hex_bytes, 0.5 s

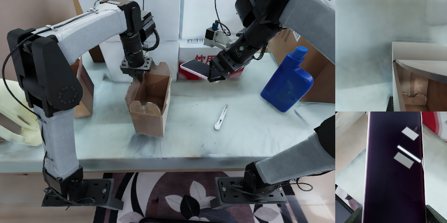R 162 318 390, -29 92 25, 75 6 66, 75. L -110 396 450, 1 100 7, 99 0 -13, 2. Camera 557, -1 80 60, 100 1 0

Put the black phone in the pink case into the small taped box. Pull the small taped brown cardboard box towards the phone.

8058037F77F98048079F85D59327B689D807372FFF
